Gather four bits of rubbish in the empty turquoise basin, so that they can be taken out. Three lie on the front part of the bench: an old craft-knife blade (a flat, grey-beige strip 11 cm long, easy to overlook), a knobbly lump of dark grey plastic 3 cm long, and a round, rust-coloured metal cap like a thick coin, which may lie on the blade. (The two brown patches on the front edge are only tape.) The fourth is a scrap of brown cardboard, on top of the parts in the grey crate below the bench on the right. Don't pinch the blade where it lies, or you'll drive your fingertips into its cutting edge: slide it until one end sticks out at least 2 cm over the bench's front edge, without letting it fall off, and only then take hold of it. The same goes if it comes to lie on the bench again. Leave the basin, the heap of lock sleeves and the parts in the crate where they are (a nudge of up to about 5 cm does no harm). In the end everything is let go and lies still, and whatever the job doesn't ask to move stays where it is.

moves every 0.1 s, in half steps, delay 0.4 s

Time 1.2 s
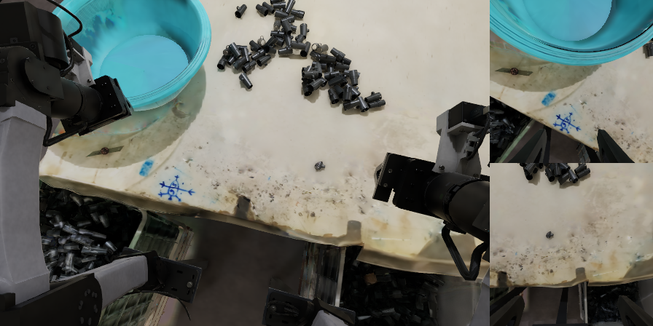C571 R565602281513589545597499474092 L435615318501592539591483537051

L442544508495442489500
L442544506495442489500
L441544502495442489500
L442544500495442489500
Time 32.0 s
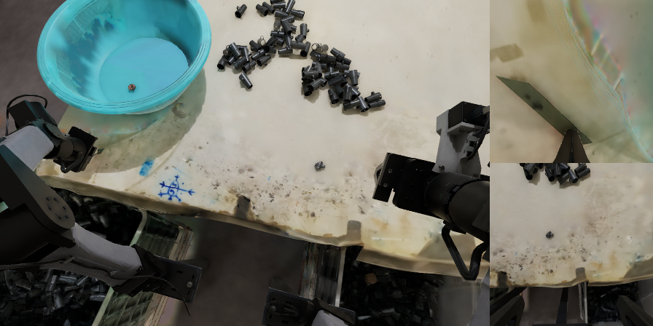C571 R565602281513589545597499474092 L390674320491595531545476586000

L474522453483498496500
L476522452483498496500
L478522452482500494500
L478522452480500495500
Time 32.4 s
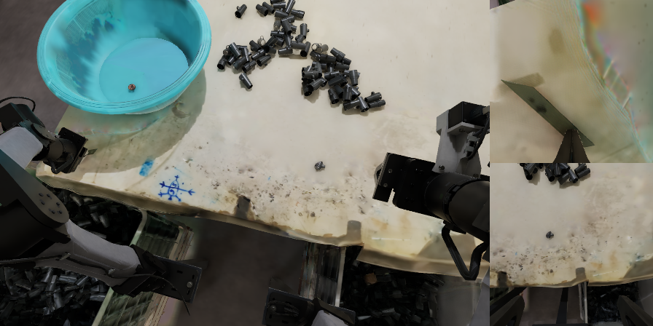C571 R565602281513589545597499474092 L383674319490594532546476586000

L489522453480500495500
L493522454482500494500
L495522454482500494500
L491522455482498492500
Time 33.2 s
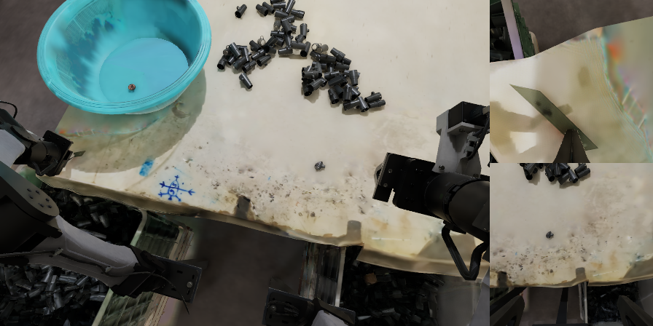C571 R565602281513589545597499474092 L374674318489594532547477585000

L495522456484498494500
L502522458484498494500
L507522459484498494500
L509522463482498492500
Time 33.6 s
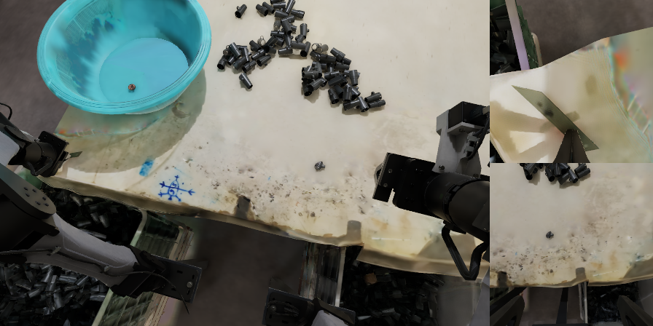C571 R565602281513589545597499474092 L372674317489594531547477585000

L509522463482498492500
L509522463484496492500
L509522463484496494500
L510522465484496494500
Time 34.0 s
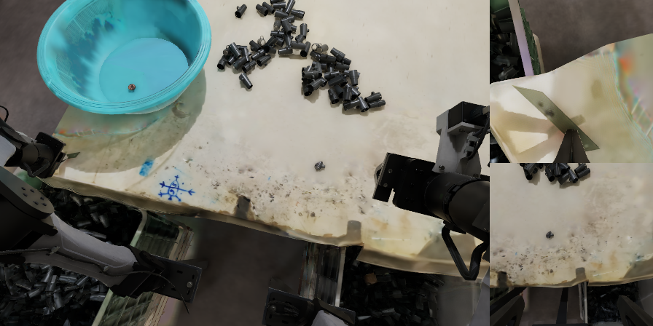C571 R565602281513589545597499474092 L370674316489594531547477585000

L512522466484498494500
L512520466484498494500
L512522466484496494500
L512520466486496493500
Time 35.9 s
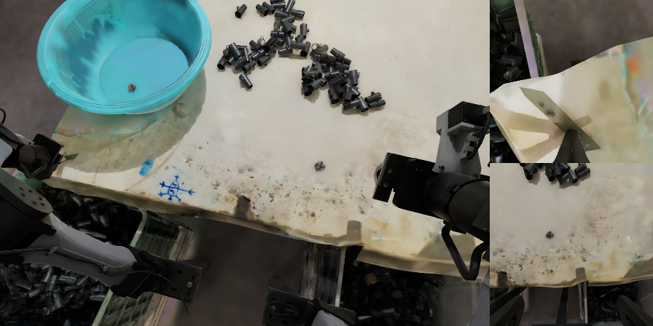C571 R565602281513589545597499474092 L369674314490595530546478586000

L514468480497498503500
L512452481499496504500
L510436481502492508500
L503432489501480504540
L492430502501468504540
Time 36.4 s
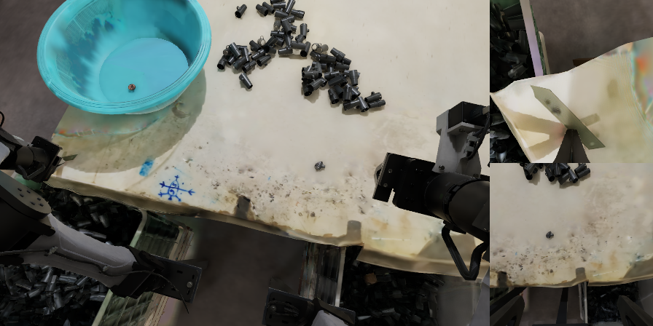C571 R565602281513589545597499474092 L369674313490595528546479586000

L482432511500458502535
L475436516499452502512
L476448518496448501506
L481466515493448496500
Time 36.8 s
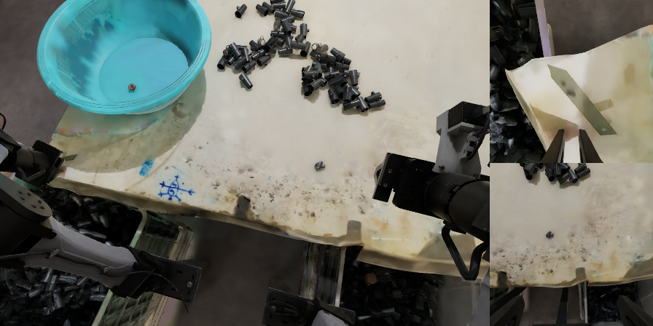C571 R565602281513589545597499474092 L371673308491597521542485589027

L488474511490448492500
L491474513489448490500
L491470514490448492500
L493470514490448492500
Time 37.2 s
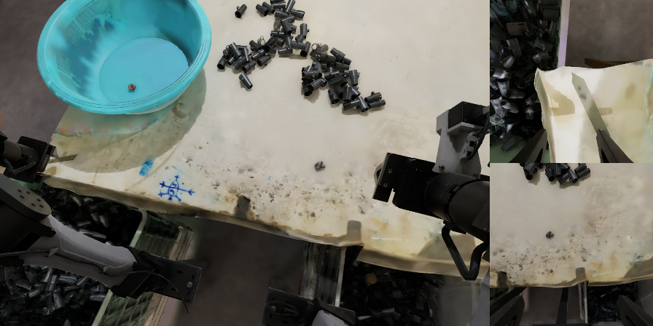C571 R565602281513589545597499474092 L366668307488598513522490597050

L497476511489448490500
L500480508487448491500
L504486507490460492500
L510488506493470496500
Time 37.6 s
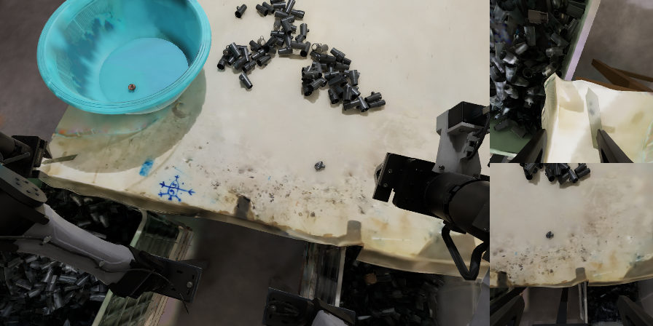C571 R565602281513589545597499474092 L363669307492600502498498600050

L510490506495480497500
L507488511498484499500
L501486514500488502500
L502480516503492503500
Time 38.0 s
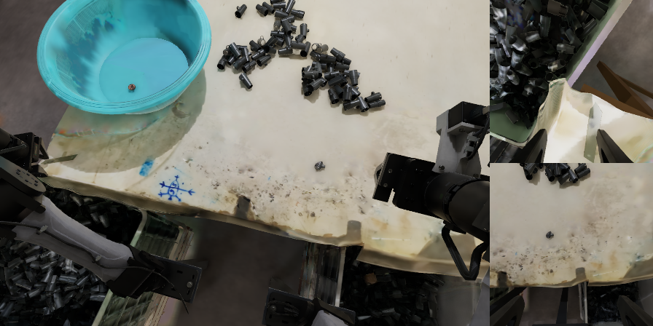C571 R565602281513589545597499474092 L361670307499600493477506597050

L502476516503494503500
L500474516503494505500
L500474518505494505500
L500474518505496505500
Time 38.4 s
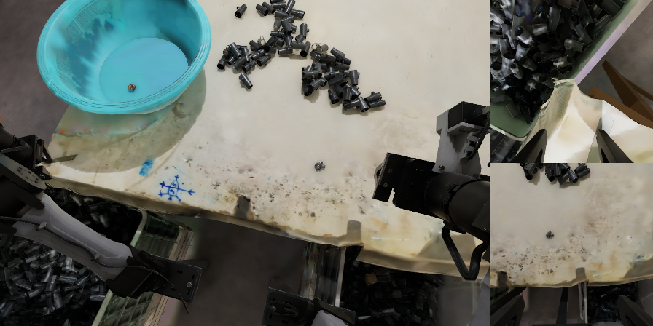C571 R565602281513589545597499474092 L362673306503599489472511595050

L500474518505496505500
L500476516505498505500
L503480514
L504484509
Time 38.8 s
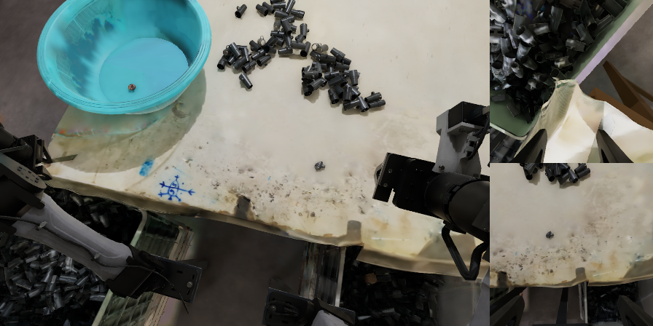C571 R565602281513589545597499474092 L362673306503599488471512595050

L501484506
L499484504
L497486503
L497486503
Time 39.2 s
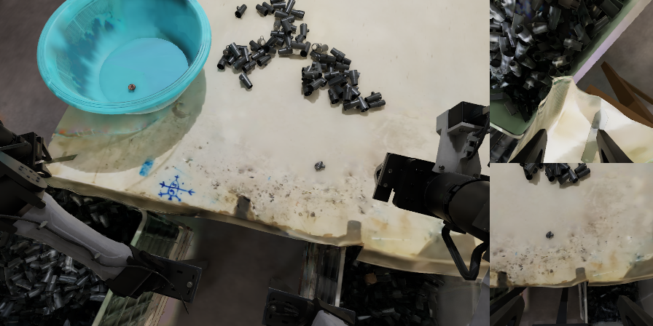C571 R565602281513589545597499474092 L362672307502599489469511595050

L497486503
L497486503
L499490502
hold
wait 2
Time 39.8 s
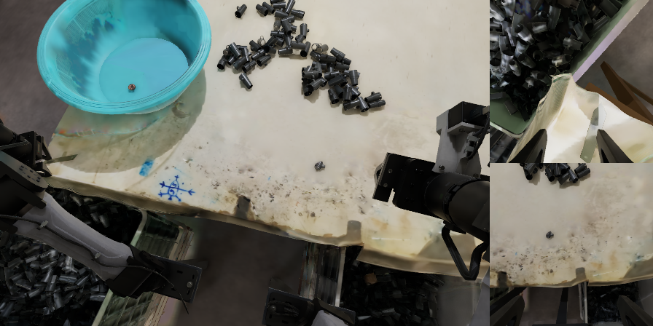C571 R565602281513589545597499474092 L363671307502599489469511595050

hold
L512504507500506498500
L522506515500514498500
L530512522500520498500
L534516523497522497500
L526526512497518495500
L515534503495512495500
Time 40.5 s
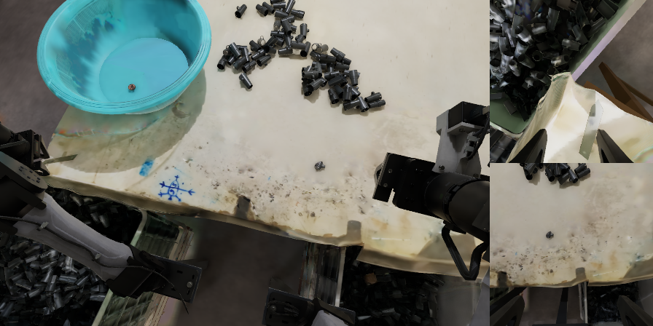C571 R565602281513589545597499474092 L363670308501600490470509595050

L509538496495506495500
L507540494495504495500
L507544494494504493500
L507548494494504493500
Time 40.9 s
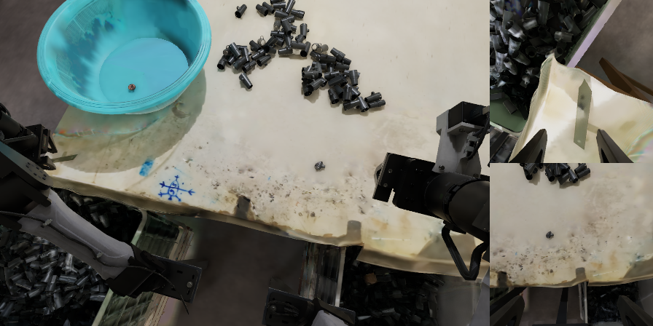C571 R565602281513589545597499474092 L366669312500600490477510597050

L508548492494504493500
L507548488494504493500
L508548484494504493500
L505544480495504495500
L504540481497504497500
L500534482
L496526483
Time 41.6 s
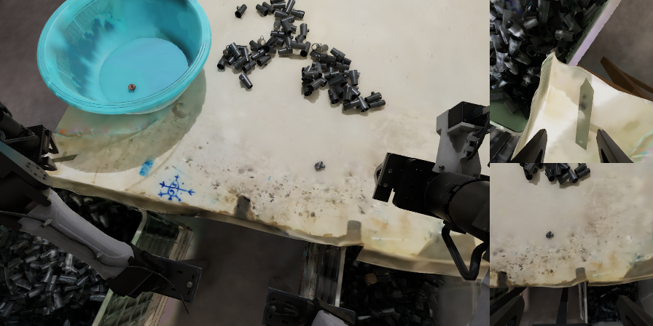C571 R565602281513589545597499474092 L367670311501599489478511597050

L494518483
L493518479
L493518479
L492518483
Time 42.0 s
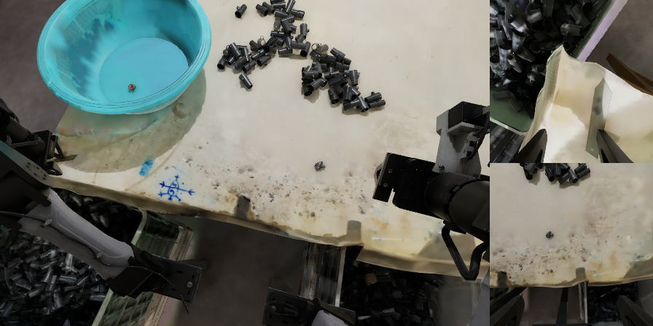C571 R565602281513589545597499474092 L369673309504599487480514597050

L491518490
L492518494
L492518494
L492518494
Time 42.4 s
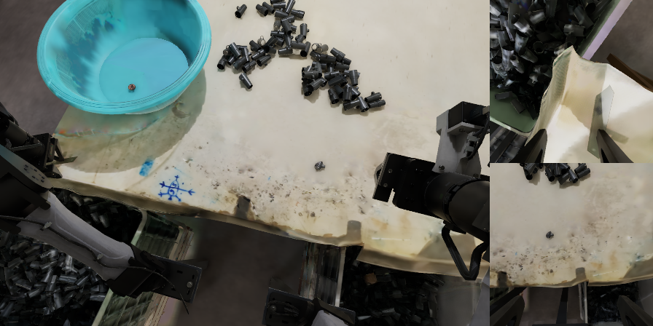C571 R565602281513589545597499474092 L370673307504599487480513597050

L492518494
L493518496
L493516496
L495516495
L497516497
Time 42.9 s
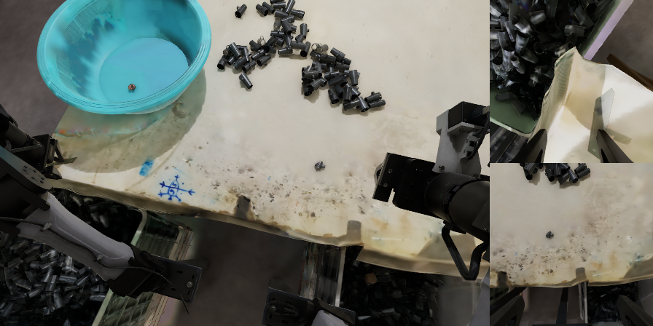C571 R565602281513589545597499474092 L369673306503599488481513597050

L499516496
L499514496
L499514496
L501514496
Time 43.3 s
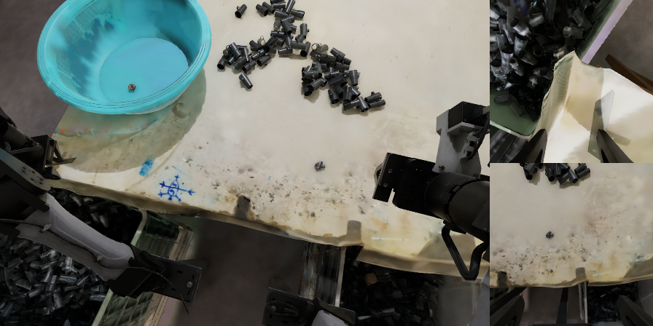C571 R565602281513589545597499474092 L369673306503599489481511598050

L499514496
L499514496
L501514496
L501514496
L501514494
L501502496498498500500
L501490496500500502500
L499478496501498504500
L496466499504498507500
L486468503506492507500
L475468508506488507500
L466470512508484506500
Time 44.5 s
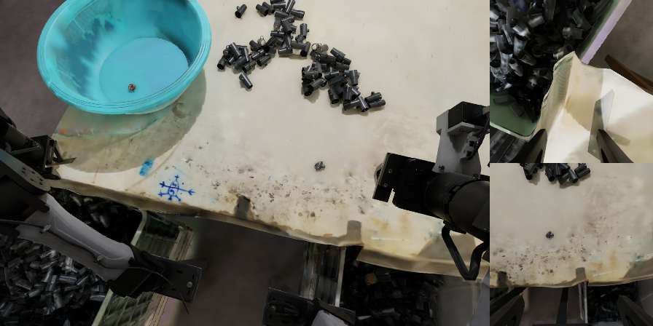C571 R565602281513589545597499474092 L369674306502599489481511598050

L462472520507480504500
L472480519505484503500
L489500513501486496500
L504514507496490491500
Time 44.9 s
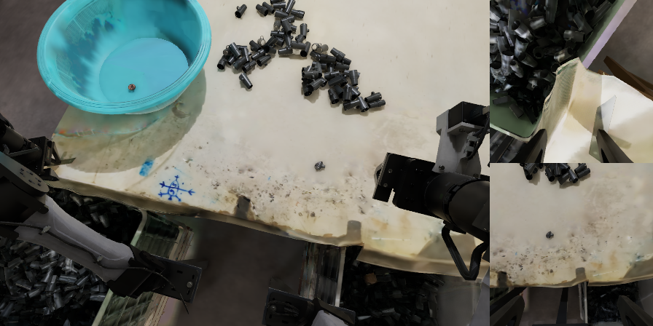C571 R565602281513589545597499474092 L367673305501600491479509597050

L506510507496492491500
L506508507496494493500
L509504504496494493500
L509504504496494493500
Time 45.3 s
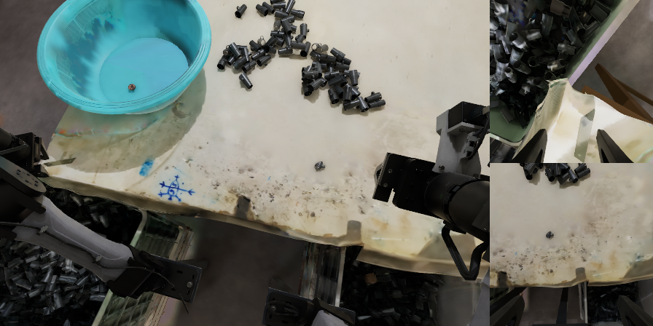C571 R565602281513589545597499474092 L361671307497600494473505596050

L509506504496494493500
L509506504496496493500
L509510504496496491500
L509514504496496491500
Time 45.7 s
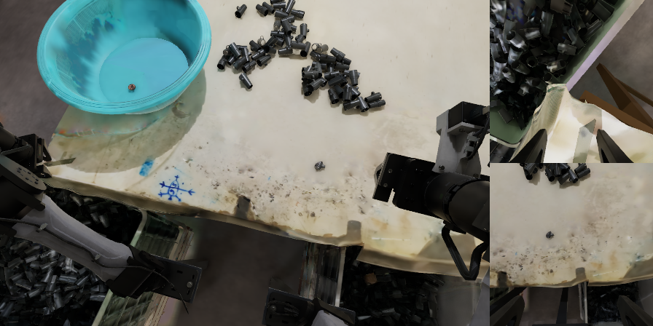C571 R565602281513589545597499474092 L361674307499600493472507596050

L511514503496496491500
L513514501496496491500
L513514501496496491500
L513514501496496491500
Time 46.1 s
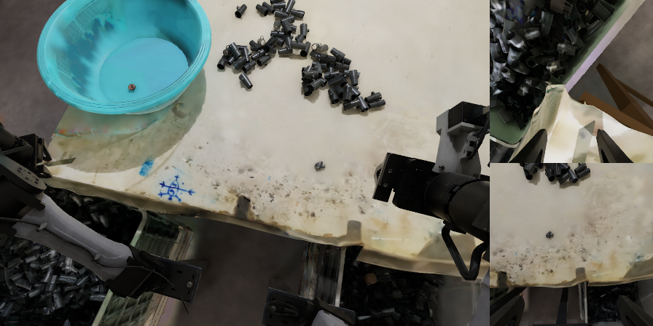C571 R565602281513589545597499474092 L361674308499600493471506596050

L513514501496496491500
L513514501496496491500
L513514501496496491500
L513514501498496492500
L513514501499498494500
L513514501
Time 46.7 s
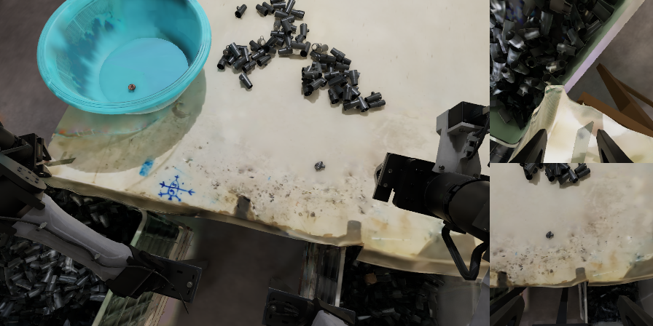C571 R565602281513589545597499474092 L360674308499600492471507595050

L510514500
L510514500
L510514500
L511514495
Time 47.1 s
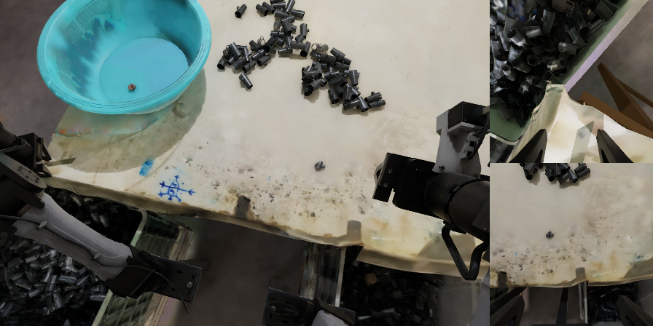C571 R565602281513589545597499474092 L361674308501600492470508595050

L513514493499498494500
L515514486499496496500
L518514479499494496500
L521512474497492497500
L523512468495490495500
L527512460492488494500
L530510456492488494500
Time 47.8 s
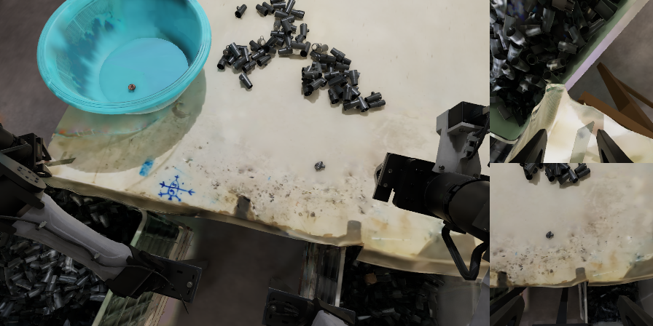C571 R565602281513589545597499474092 L361674308501600493468507595050

L533510451490486492500
L538510445486484491500
L540508443485482489500
L541508441483482490500
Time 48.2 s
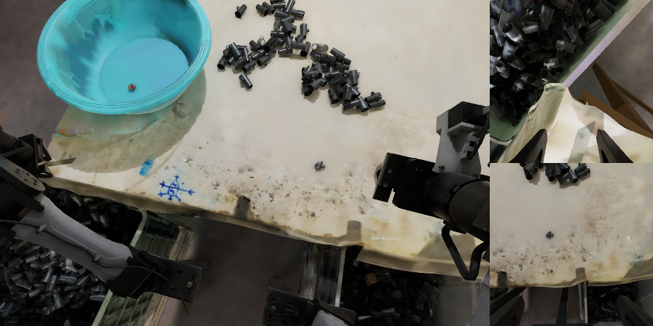C571 R565602281513589545597499474092 L361674308500600497464503593050

L540508443483486490500
L542508443481486490500
L542508444481486490500
L542508444481486490500
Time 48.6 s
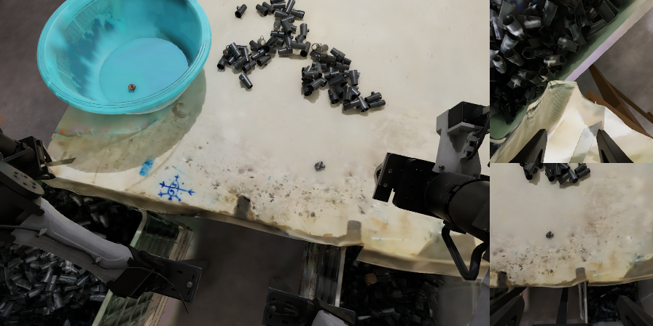C571 R565602281513589545597499474092 L362674307499600500457500590050

L540508445481488490500
L539506447481492490500
L535508450481496490500
L533508451481498488500
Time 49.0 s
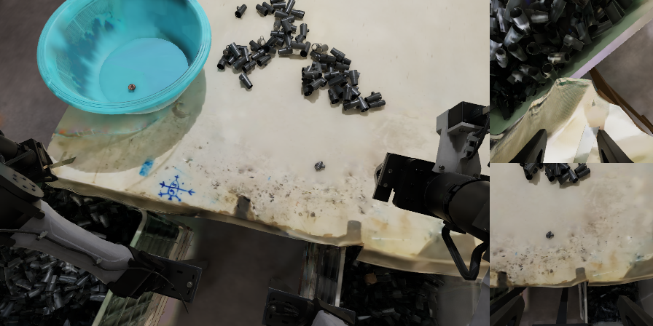C571 R565602281513589545597499474092 L364675305500600500451500587050

L533506451481498488500
L533506451481498488500
L533506451481498488500
L533506451481498488500
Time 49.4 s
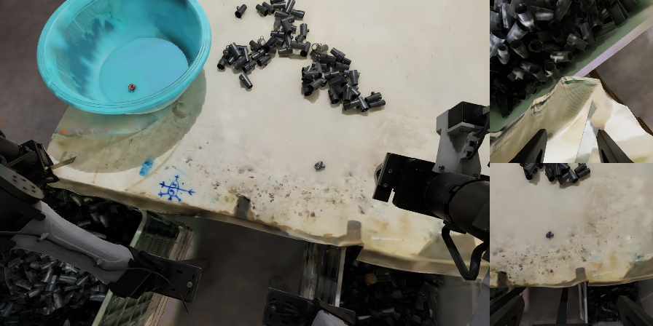C571 R565602281513589545597499474092 L365675304499600500448500586050

L533506451481498488500
L533506451481498488500
L533506451481498488500
L533506451481498488500
L533506451481498488500
L533506451481498488500
L500500500500500500500
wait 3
L500502498
L500504498
L501504496
L502504493498498499500
L503504489498496499500
L506504484497492497500
L509504479495490497500
L512504472495488497500
L515504468493486498500
L520504462493484498500
L523504457491482496500
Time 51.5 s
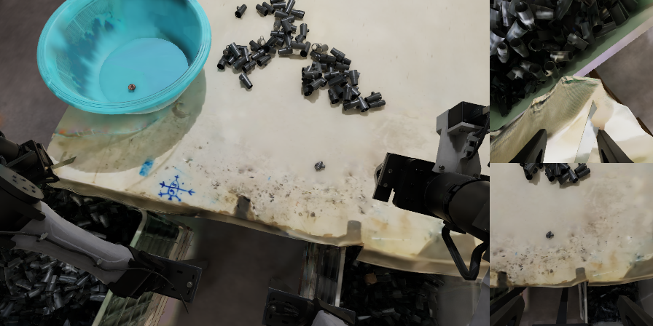C571 R565602281513589545597499474092 L365675304500600501447499585050

L527504452491482496500
L530502447488480495500
L534502444486480493500
L531502449486484493500
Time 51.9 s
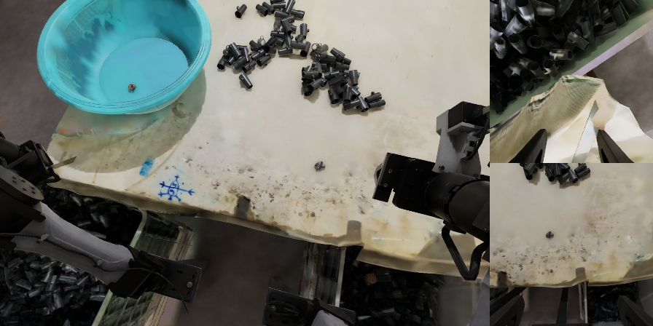C571 R565602281513589545597499474092 L365675305499600503442497582050

L533502451484486494500
L535502450484486494500
L537502448484488492500
L537502450484488492500
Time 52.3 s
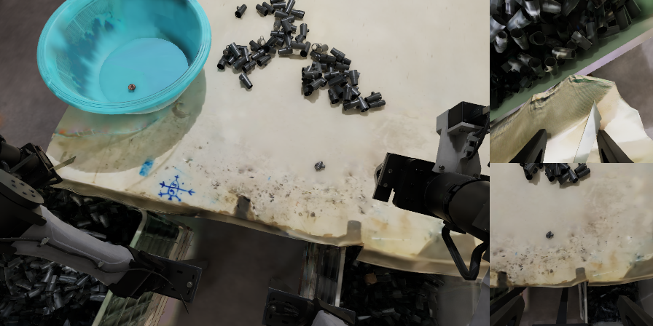C571 R565602281513589545597499474092 L366675303499600505436495577050

L534502453484492492500
L532502453484494492500
L532502453484496492500
L530502456484496492500
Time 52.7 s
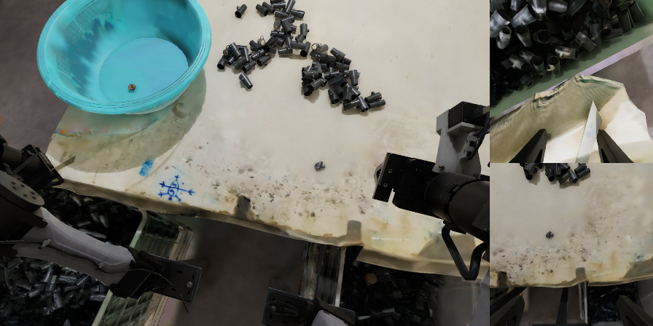C571 R565602281513589545597499474092 L367675302498600505432495573051

L530502456484496492500
L530502456484498492500
L530502456484498492500
L530502456484498492500
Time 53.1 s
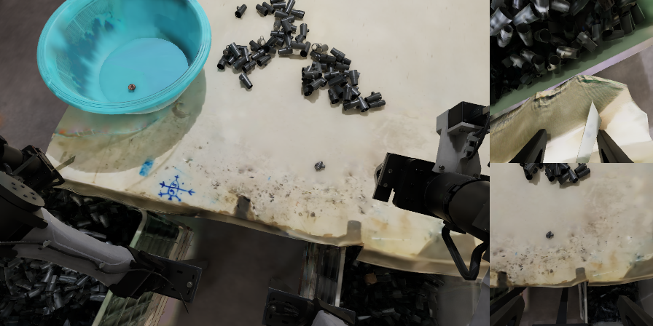C571 R565602281513589545597499474092 L367675302498600505431495572051

L530502454484498492500
L530502456484498492500
L530502456484498492500
L530502456484498492500
L530502456484498492500
L500500500500500500500
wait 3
L500502498
L500502498
L503502495
L504502493498498500500
L506502490498496500500
L509502486496494499500
L512502481494494499500
L515502478494494499500
L518502473492494500500
L520502471492492500500
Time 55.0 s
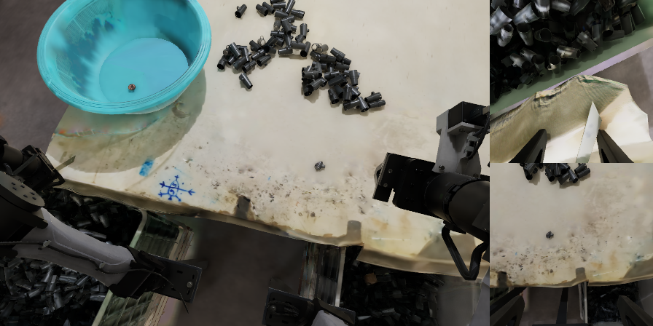C571 R565602281513589545597499474092 L367675302498600505430495571051

L523502468491492498500
L526502465489492498500
L529502460489492497500
L533502457487492497500
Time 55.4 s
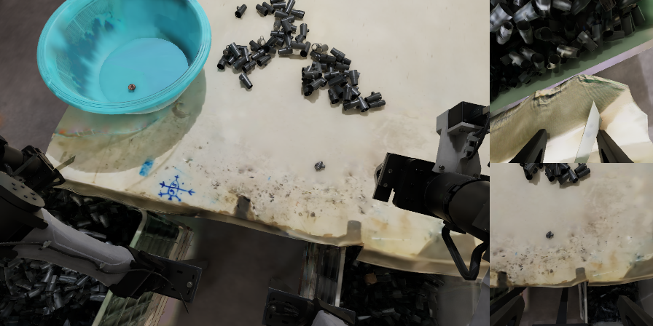C571 R565602281513589545597499474092 L367675302498600506428494570051

L535500457486492495500
L536500454486492495500
L535500457486494493500
L533500457484496494500
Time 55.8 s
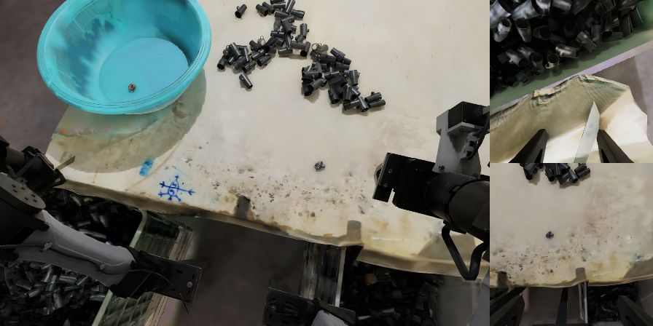C571 R565602281513589545597499474092 L367675302496600508427491567051

L531500459484498494500
L531500459484498494500
L531500459484498494500
L531500459484498494500
